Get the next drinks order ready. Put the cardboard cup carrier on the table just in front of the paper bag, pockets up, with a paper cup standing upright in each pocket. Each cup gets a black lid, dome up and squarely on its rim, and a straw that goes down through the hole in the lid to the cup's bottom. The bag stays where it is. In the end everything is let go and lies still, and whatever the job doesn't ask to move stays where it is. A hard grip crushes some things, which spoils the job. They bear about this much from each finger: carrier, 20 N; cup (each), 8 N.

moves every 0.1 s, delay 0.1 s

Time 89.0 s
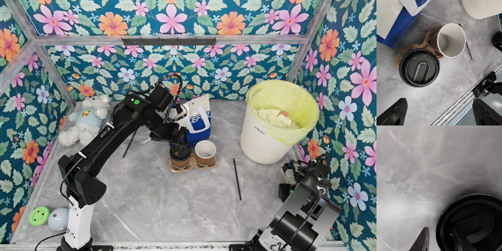C551 R597722332496597525600504498030 L491668367551586504579455458084

R499501502 L498467481477492480500
L498465481478491480500
L497462480478491479500
R499500500500499501470 L495460479478491479500
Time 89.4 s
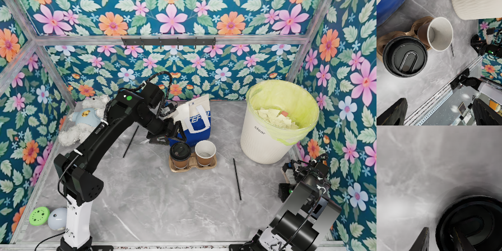C551 R597722332496597526600505497030 L490664365564576491574436479084

R500500500500499501469 L496457480480491477500
R500500500500499501488 L497456481480492477500
R500500499500500500490 L497456482481492477500
R500500499500500500490 L498456484481492477500
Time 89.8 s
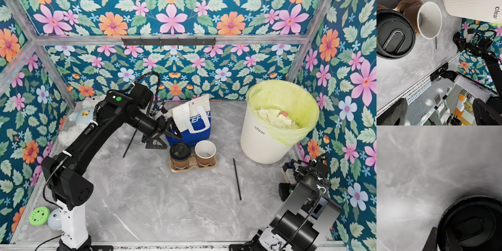C551 R597722333496596526600505498011 L488659361575564484565424500084

R500500499500500500490 L497457484481492478500
L498458486483492479500
L500459488485492479500
L505466489488493483500
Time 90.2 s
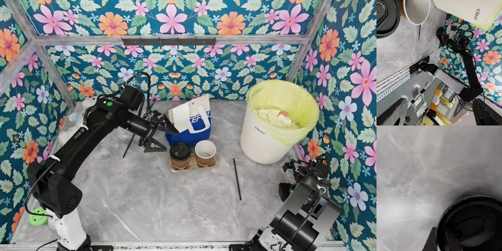C551 R597722333496596526600505498011 L486653358586547482550417523084

L510471491492495486500
L510474495497497489500
L511478495500499492500
L510481494502501493500
